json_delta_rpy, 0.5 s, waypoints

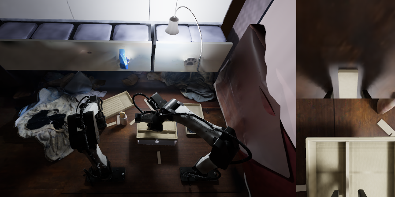R 212 22 164, 0 42 -91, 100 -3 -1, 21. L 281 318 13, -1 0 -100, 94 34 -1, 31. Camera -132 49 943, 56 -2 -83, -1 -100 2

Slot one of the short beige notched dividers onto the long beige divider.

{"right": {"rotation": {"roll": 0.1, "pitch": -0.1, "yaw": 0.0}, "grip": 0.23}, "left": {"position": {"x": -1.0, "y": -1.5, "z": -2.7}, "rotation": {"roll": -0.2, "pitch": 0.3, "yaw": 0.0}, "grip": 0.13}}
